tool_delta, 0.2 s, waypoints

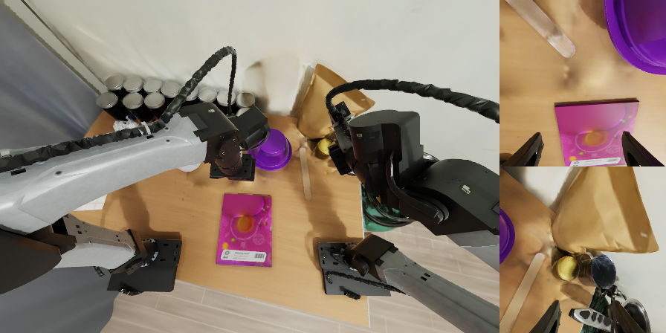R 244 352 219, 19 61 77, 80 -56 24, 51. L -43 456 163, 6 100 5, 100 -5 -8, 76. Camera 572, 0 92 38, 100 0 0

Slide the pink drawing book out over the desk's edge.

R502533488511491515501 L492496518504495498499
